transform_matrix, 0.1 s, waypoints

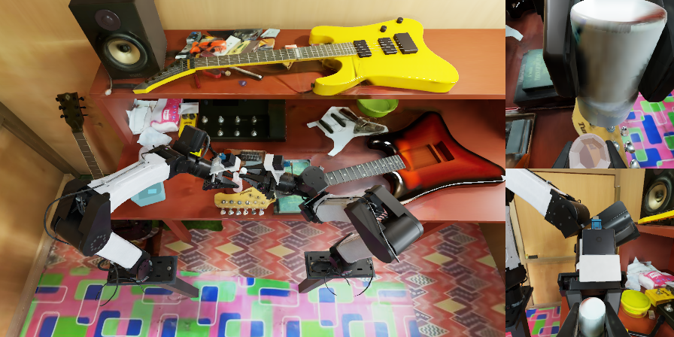R 217 -22 226, 21 97 15, 98 -21 -2, 21. L 228 7 148, -14 -83 -54, -99 16 1, 28. Camera -148 -45 931, 47 0 -88, -3 -100 -1
right matrix: -0.016 0.978 0.206 0.217 -0.154 -0.206 0.966 -0.022 0.988 -0.016 0.154 0.226; gripper: 0.021
left matrix: -0.084 -0.986 -0.141 0.228 -0.538 0.164 -0.827 0.007 0.839 0.006 -0.545 0.148; gripper: 0.028

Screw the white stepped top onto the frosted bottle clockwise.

right matrix: -0.041 0.975 0.219 0.225 -0.158 -0.223 0.962 -0.014 0.987 0.005 0.164 0.228; gripper: 0.017
left matrix: -0.091 -0.986 -0.138 0.227 -0.535 0.165 -0.828 0.007 0.840 -0.001 -0.543 0.149; gripper: 0.000
